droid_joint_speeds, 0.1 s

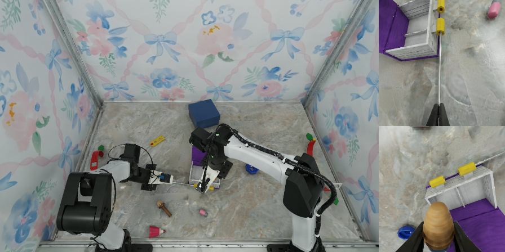R joints 49 113 99 -75 5 -97, 260 -26 109, 6 -5 -100, 56 83 -1, 34. L joints -3 90 40 -28 46 99, 258 170 40, 11 -73 -68, -94 15 -31, 3. Camera -119 70 881, 62 0 -78, 0 -100 0

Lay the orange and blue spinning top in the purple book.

[-0.05, 0.14, 0.02, 0.12, 0.01, -0.21, 0.73, 0.00, 0.00, 0.00, 0.00, 0.00, 0.00, 1.00]
